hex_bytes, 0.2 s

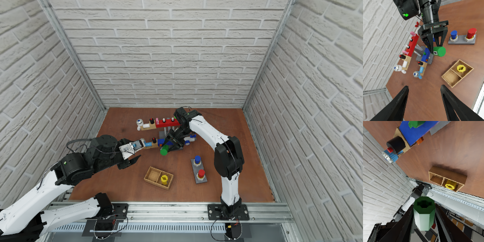R -81 701 406, -68 66 -32, 73 54 -42, 36. L -208 593 332, 44 62 65, 45 47 -76, 59. Camera 889, 0 77 64, 100 0 0

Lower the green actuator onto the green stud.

82D8267C67F983682DFE585885C8A374B7F1B8C536
